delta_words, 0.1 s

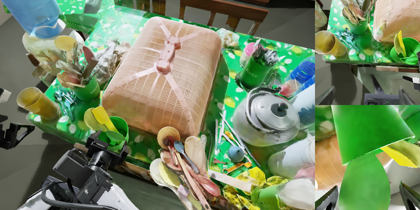R -162 595 173, 11 52 85, -88 -34 33, 91. L -406 454 174, 20 83 52, 94 -1 -34, 92. Camera 768, 0 89 46, 100 0 0

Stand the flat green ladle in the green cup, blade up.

R left 1 up 23 near 10 tipaway 0 open 1 L open 1
